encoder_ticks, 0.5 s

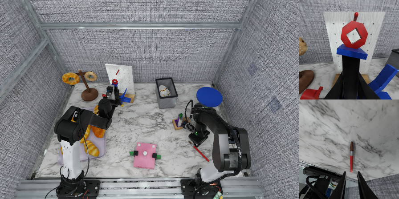R joints 0 90 55 -66 5 -37, 207 -320 59, -20 -10 -97, 61 -79 -5, 25. L joints -17 121 54 67 -10 0, 529 166 152, 99 -13 0, -13 -99 0, 25. Camera -128 -44 878, 63 -1 -78, -1 -100 0
2046,3067,2670,1296,2108,1622,25,1851,3423,2660,2814,1934,2048,25

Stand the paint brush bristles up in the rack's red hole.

2046,3067,2670,1296,2107,1622,26,1856,3460,2720,2900,1961,2057,0
